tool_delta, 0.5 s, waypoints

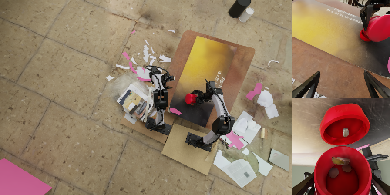R 393 1164 223, -57 82 -2, 0 -2 -100, 84. L 219 1160 368, 86 51 -1, -1 0 -100, 91. Camera 1239, 0 98 20, 100 0 0

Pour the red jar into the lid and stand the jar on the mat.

R500496487507469506481 L500500500500500500501
